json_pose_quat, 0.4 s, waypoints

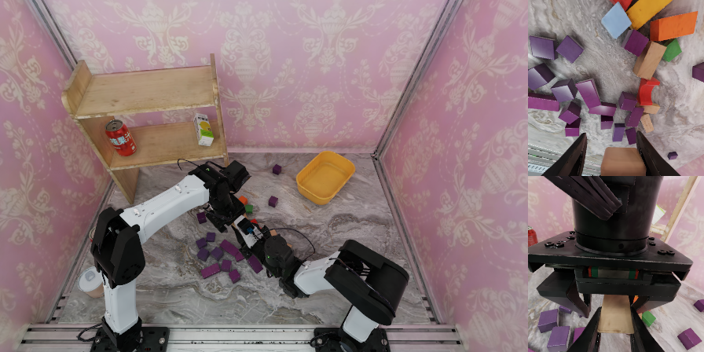R 281 16 158, 74 67 -9, 67 -72 18, 28. L 302 41 132, 6 -12 -99, 69 -71 13, 51. Camera -125 -60 886, 64 0 -77, 0 -100 0
{"right": {"position": [0.281, 0.016, 0.158], "rotation": [0.183, -0.663, -0.328, -0.647], "gripper": 0.028}, "left": {"position": [0.302, 0.041, 0.132], "rotation": [0.068, 0.926, 0.372, 0.003], "gripper": 0.051}}

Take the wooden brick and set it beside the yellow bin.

{"right": {"position": [0.285, -0.017, 0.146], "rotation": [0.181, -0.679, -0.339, -0.626], "gripper": 0.023}, "left": {"position": [0.301, 0.080, 0.177], "rotation": [0.076, 0.935, 0.346, 0.020], "gripper": 0.052}}
